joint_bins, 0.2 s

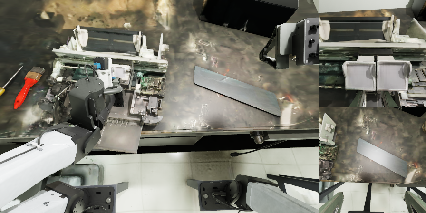R joints -12 77 98 -84 -7 -12, 275 -267 315, 47 2 -88, 4 -100 0, 92. L joints -22 77 22 28 -13 -7, 351 129 112, 89 -11 -44, -13 -99 0, 25. Camera 66 -4 568, 38 -2 -92, -4 -100 1

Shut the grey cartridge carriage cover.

128 128 128 128 128 128 255 131 130 151 92 132 127 69
